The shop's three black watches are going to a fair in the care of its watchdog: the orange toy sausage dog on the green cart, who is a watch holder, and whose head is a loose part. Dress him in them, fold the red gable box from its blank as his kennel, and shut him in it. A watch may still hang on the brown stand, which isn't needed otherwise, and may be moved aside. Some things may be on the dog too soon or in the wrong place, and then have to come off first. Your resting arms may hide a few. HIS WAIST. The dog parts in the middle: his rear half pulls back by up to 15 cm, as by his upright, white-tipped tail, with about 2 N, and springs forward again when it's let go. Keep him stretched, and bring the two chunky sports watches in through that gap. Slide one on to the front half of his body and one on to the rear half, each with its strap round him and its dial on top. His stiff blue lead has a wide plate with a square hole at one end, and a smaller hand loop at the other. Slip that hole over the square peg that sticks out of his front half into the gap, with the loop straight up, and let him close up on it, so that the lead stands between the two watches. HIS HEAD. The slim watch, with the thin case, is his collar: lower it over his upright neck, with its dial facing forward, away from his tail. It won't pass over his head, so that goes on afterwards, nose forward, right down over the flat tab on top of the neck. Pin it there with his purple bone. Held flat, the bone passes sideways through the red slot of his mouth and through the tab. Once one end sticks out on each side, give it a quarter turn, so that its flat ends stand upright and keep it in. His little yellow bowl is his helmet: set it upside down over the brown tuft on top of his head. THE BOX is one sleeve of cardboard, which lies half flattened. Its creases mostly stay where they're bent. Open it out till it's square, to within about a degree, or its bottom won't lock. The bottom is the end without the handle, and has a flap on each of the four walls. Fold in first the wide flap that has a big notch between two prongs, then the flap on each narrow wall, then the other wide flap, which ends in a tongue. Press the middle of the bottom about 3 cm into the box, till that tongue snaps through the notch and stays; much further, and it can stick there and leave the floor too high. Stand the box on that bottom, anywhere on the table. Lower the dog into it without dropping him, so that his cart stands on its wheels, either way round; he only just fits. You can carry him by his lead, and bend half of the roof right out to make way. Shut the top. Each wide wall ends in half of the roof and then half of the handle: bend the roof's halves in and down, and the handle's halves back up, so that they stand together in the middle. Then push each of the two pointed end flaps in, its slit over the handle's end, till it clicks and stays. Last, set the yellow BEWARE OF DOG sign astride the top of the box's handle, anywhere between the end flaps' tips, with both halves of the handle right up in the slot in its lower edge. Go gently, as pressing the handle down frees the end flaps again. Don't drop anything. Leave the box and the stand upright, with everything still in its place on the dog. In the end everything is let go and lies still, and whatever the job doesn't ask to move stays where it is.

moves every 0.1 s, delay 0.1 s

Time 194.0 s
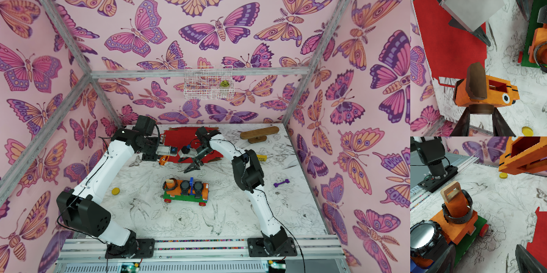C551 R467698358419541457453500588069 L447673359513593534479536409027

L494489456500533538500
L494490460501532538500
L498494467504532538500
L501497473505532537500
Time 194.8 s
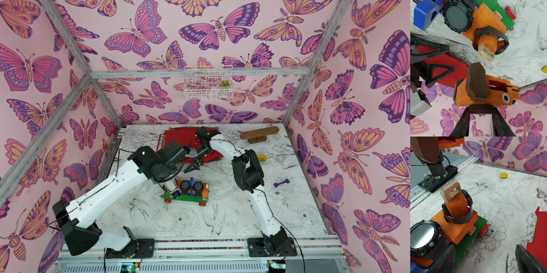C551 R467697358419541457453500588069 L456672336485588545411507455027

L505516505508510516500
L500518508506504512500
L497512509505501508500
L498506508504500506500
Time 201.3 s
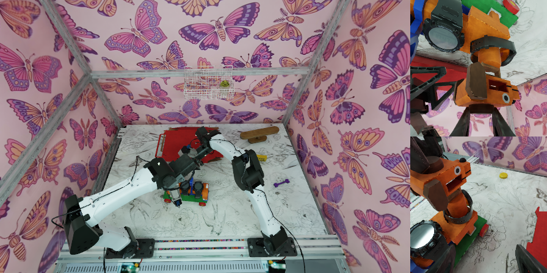C551 R467697358419541457453500588069 L458682339480584550407500463027

L499502500
L499502500
L499502500
L499502499
L500502499
L500502500
L500502500
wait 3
L500504499
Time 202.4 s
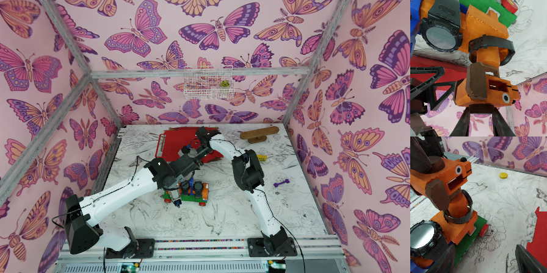C551 R467697358419541457453500588069 L458682339480584550407499463027

L499506499
L500508500
L501508501
L502507501
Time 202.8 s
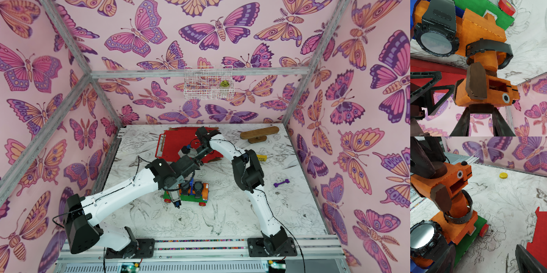C551 R467697358419541457453500588069 L457684339479584549407498463027

L501508500
L501508500
L501508500
L500508500
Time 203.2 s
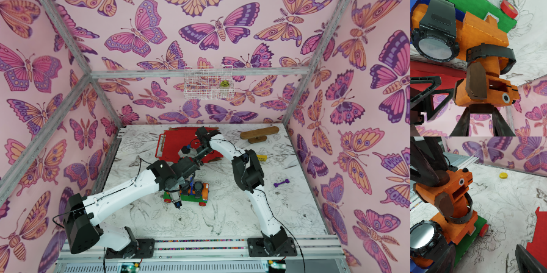C551 R467697358419541457453500588069 L457687339479584549407498463027

L500508500
L500505500
L501502500
L501502500
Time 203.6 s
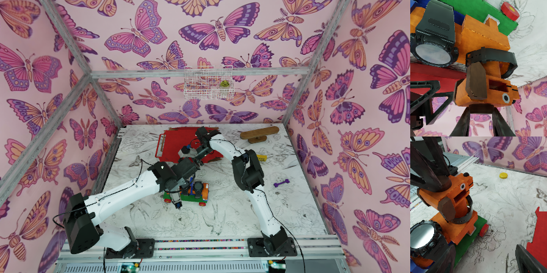C551 R467697358419541457453500588069 L457688339479584550407498463027

L500502500
L500502500
L500502500
L501502500
L500502500
L500500500
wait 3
R500500500500500500475 L500500500500500500519
R500500500500500500475 L500500500500500500519
R500500500500500500486 L501500500500500500513
hold
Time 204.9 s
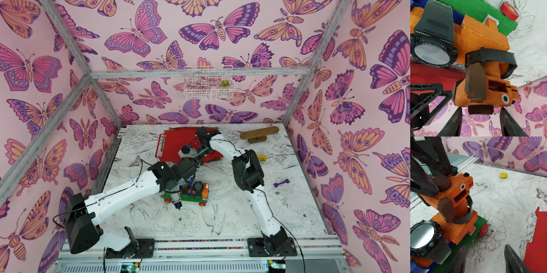C551 R467697358419541457453500588044 L457689339478584550407498463045

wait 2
R507501501498503497500 L503492496
R513501502495506494500 L504484491
R528501504490514487500 L506474486500497497500
R541501509486521481500 L509466482500493493500
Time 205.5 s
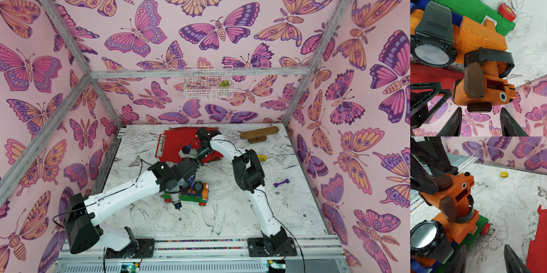C551 R470698357420542458457506590043 L458686337478584549407497464045

R552501512483527476500 L506471485498483485500
R556503513482530474500 L502481488496475479500
R557510510480532472500 L501490491493468473500
R558515507478533472500 L501492493493465470500
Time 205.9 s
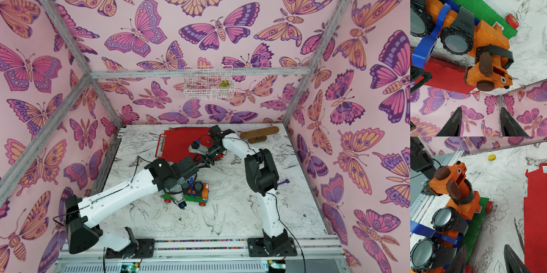C551 R486696360420553472486529595043 L460680334483588545415510448045

R558519505478535473500 L505490494493463467500
R559520504478536474500 L509487494493462465500
R560520503479538475500 L512484495493462465500
R559518503480538476500 L514482496493462464500
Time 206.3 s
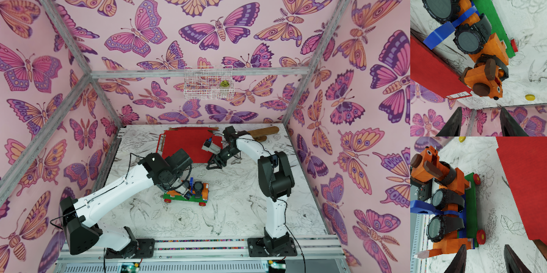C551 R504700360427567484527548583043 L460680334493594534444525421045

R560519502480539477500 L515482496492462464500
R560519501480540478500 L516481496491462464500
R560520499480541479500 L518478498491462464500
R560520498481541480500 L520477500490462464500
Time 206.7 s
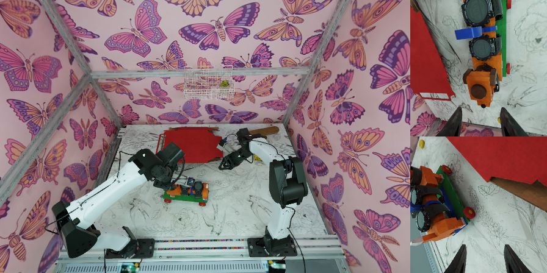C551 R522703360438578496564554555043 L461678332508596525485526405045

R560519497482541481500 L522474502489462464500
R560519496483542481500 L522472503489462464500
R560518495483542481500 L523470503488463464500
R560518494483543482500 L523469503487463464500
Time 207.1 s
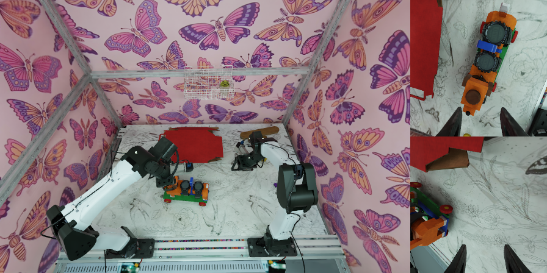C551 R539707359451587503586548514043 L464675333525595520528513405045

R561517493484543482500 L522467504485464464500
R562516490484544483500 L522467504484465464500
R562514488485544483500 L522466504482466464500
R561513487485544483500 L522465504481467464500
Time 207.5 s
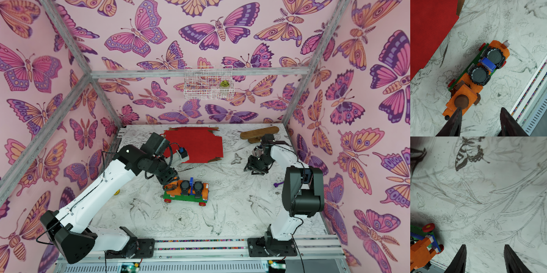C551 R557710358465593508589535470043 L468670334544588518560486422045

R561512485485545483500 L520465503479469464500
R561511483485545483500 L519466503477470464500
R560510480486544483500 L518466503475472465500
R559508478486543483500 L518464502474474465500
